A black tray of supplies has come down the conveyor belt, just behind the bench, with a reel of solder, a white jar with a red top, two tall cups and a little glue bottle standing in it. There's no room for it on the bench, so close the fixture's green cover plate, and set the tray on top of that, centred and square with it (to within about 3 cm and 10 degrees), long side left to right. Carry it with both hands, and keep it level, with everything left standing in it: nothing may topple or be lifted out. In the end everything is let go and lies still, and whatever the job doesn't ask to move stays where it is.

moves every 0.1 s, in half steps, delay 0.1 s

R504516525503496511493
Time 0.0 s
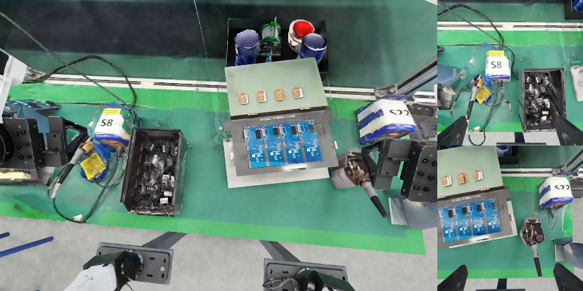C575 R569581264503588547600500492095 L431581275503589546600501493095

R510532550507494523493
R509540563509490528500
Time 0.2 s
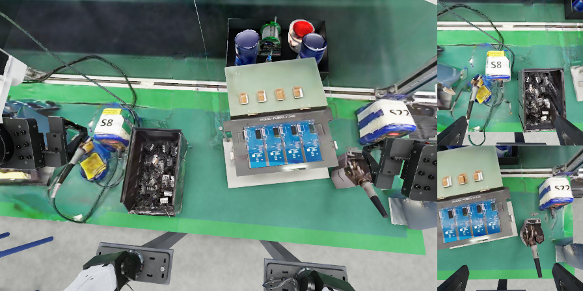C575 R570583266501588547600504491088 L431581275503589546600501493095

R503544576511486532493
R498536582516482535493
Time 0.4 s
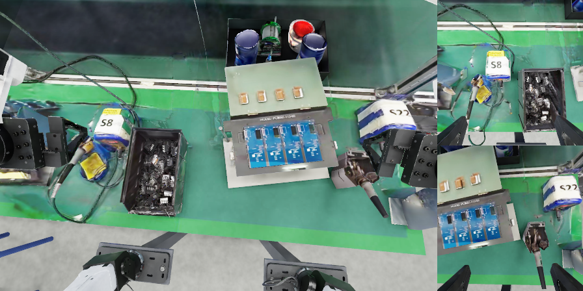C575 R572587270496588547599509491087 L431581275503589546600501493095

R497530580519482535500
R499530581518482536493
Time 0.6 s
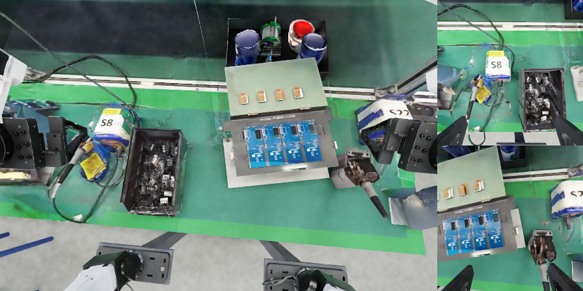C575 R573591275488587548598518494082 L431581275503589546600501493095

R496532581520482537493
R494528576518482536500
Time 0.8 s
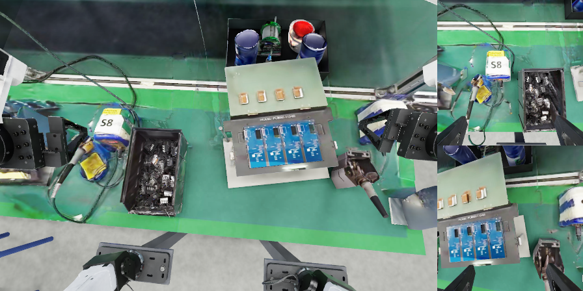C575 R574594281479584550597526496077 L431581275503589546600501493095

R494530576520484537493
R495530579519484539493
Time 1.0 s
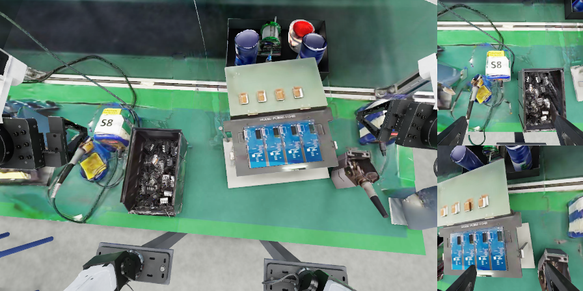C575 R575598287471581552594534499074 L431581275503589546600501493095

R496524574520484537500
R494526576520484537493
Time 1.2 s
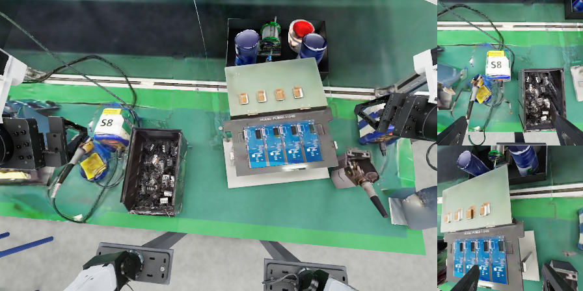C575 R576602292463576553590543502069 L431581275503589546600501493095

R496518581522484537493
R495508579523484535500
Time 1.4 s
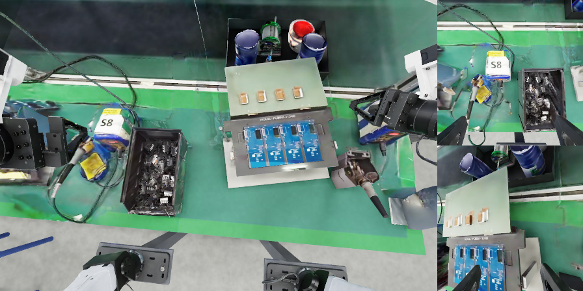C575 R576608299453571553585552506063 L431581275503589546600501493095

R493510582525484536495
R491512581523486539495
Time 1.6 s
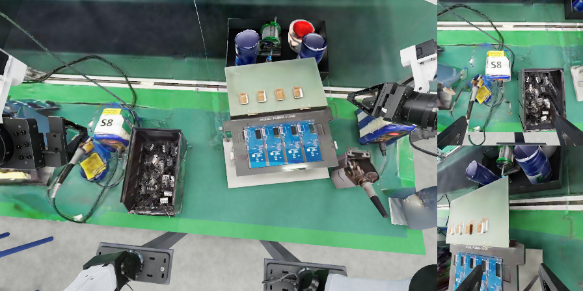C575 R577612305446565554580559510061 L431581275503589546600501493095

R490510576521486538500
R485512577520486537500
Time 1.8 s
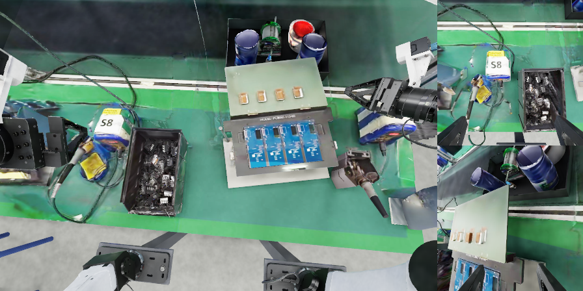C575 R577614309442560555577563513058 L431581275503589546600501493095

R477512577519488539500
R474512575519488539500
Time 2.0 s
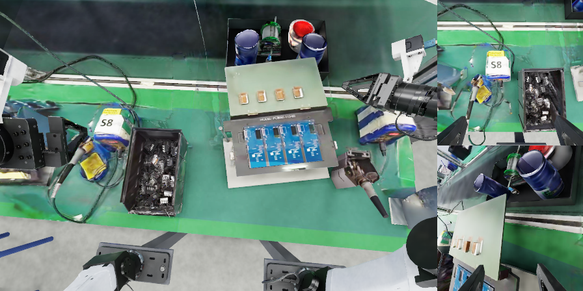C575 R578618316435552556570569517058 L431581275503589546600501493095

R475502555514490531500
R470496547513490529500
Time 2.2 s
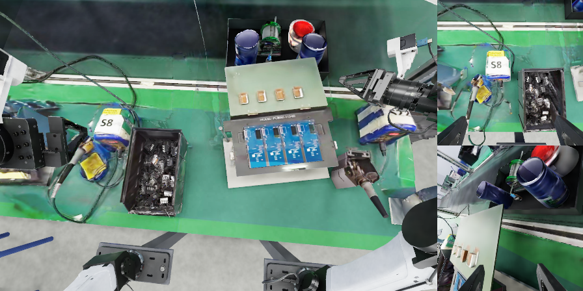C575 R577621320432547556566573519058 L431581275503589546600501493095

R472490544512492526500
R472492544512492523500
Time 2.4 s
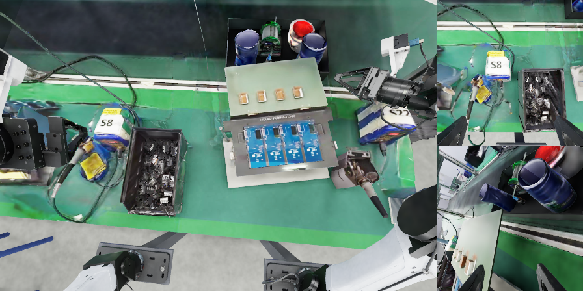C575 R576622323429542556562576522058 L431581275503589546600501493095

R475498539510492522500
R476498532507492520500
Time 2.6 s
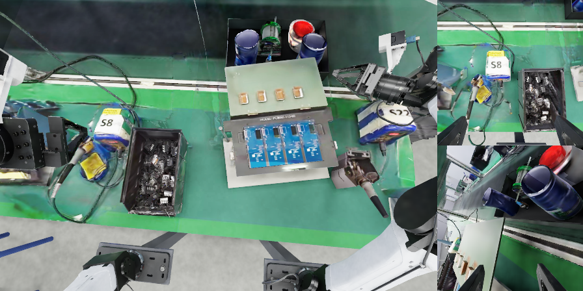C575 R574623326427538556559577524058 L431581275503589546600501493095

R480494525506492517500
R481492524507492516500
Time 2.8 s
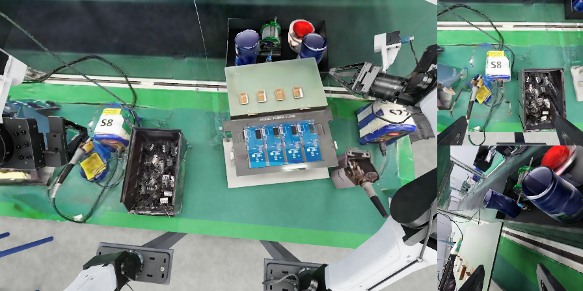C575 R573624328425535556556579525058 L431581275503589546600501493095

R481492521505494515500
R482496519504494516500
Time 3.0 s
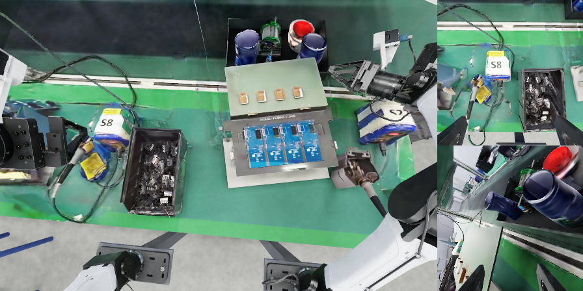C575 R573624330424533556555580526058 L431581275503589546600501493095

R482498519504494516500
R483500513503494514500
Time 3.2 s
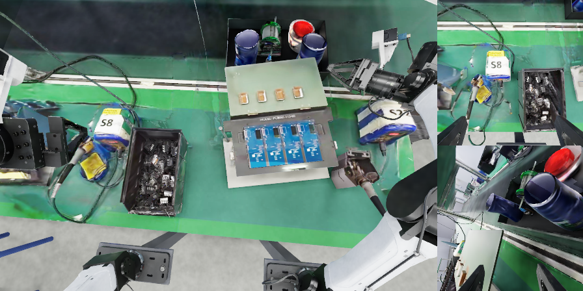C575 R572624331424531556553580527058 L431581275503589546600501493095

R485498510503494511500
R485496505502494508500
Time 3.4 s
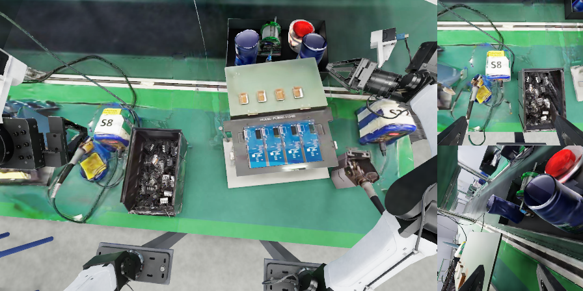C575 R572624332423530557552581527058 L431581275503589546600501493095

R486496503502494508500
R487498502499494509500
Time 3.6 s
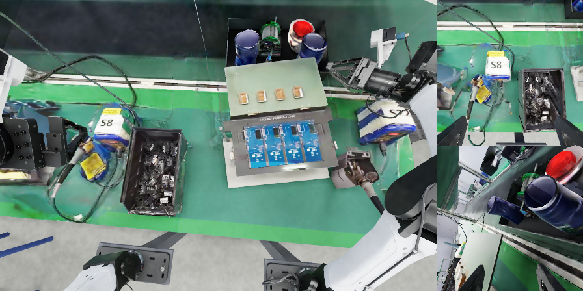C575 R572624333423530557552581528058 L431581275503589546600501493095

R487498502499494509500
R488498500500494507500
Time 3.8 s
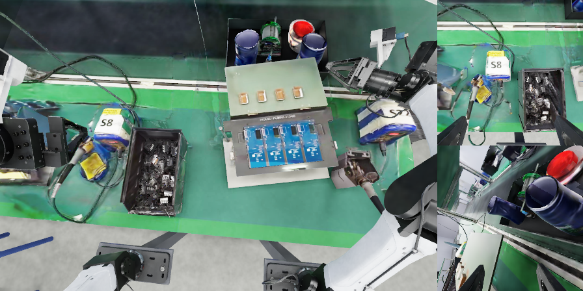C575 R572624333422529556551581528058 L431581275503589546600501493095

R491496499500496504500
R497496498
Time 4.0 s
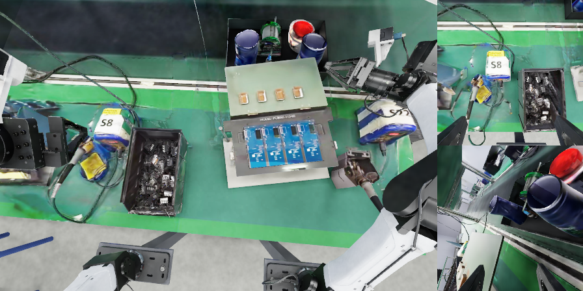C575 R571624333421527555549582529058 L431581275503589546600501493095

hold
hold
